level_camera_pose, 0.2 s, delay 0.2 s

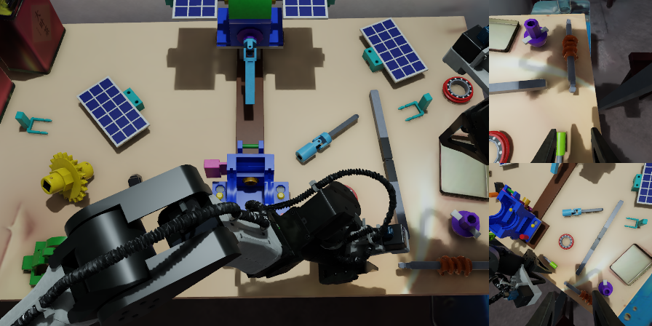R 270 550 292, -38 88 28, 80 16 58, 36. L 195 774 184, 76 65 -1, -2 0 -100, 34. Camera 856, -1 91 41, 100 1 0
R567637323462588528580516558036 L549694296576565499498500400034

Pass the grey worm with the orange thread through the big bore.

R567637323462588529580516558036 L557696296581559503502503400034
